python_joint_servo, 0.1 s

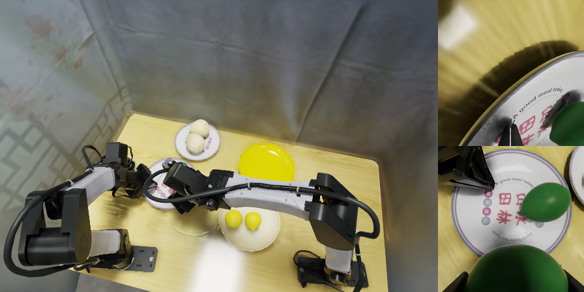R joints 73 112 85 -33 15 17, 186 139 103, 39 40 -83, 77 -64 5, 76. L joints 7 76 28 -25 28 -42, 238 261 19, 32 -42 -85, 61 -59 53, 0. Camera -129 24 855, 54 2 -84, 6 -100 1
right.servo_j([1.269, 1.947, 1.485, -0.575, 0.259, 0.300])
right.gripper.move(0.076)
left.servo_j([0.121, 1.326, 0.495, -0.445, 0.482, -0.725])
left.gripper.move(0.000)

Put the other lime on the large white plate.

right.servo_j([1.308, 2.128, 1.625, -0.567, 0.436, 0.577])
right.gripper.move(0.069)
left.servo_j([0.117, 1.337, 0.484, -0.464, 0.465, -0.724])
